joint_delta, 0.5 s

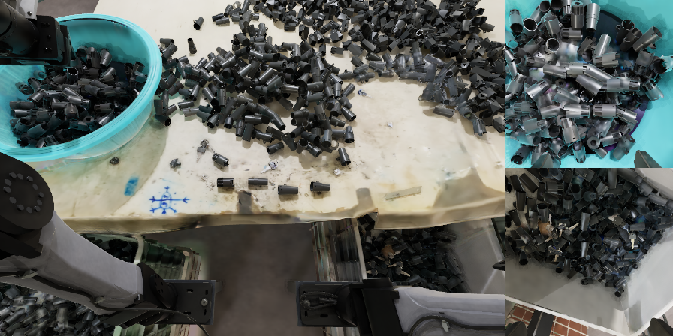R joints -85 116 79 -53 1 -25, 35 -549 18, -1 3 -100, -87 -50 -1, 91. L joints 25 107 112 -63 1 19, 423 386 249, 46 21 -86, 14 -98 -17, 59. Camera 52 2 563, 42 1 -91, 1 -100 -1

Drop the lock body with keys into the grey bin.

R509479512473500515501 L500500500500500500501
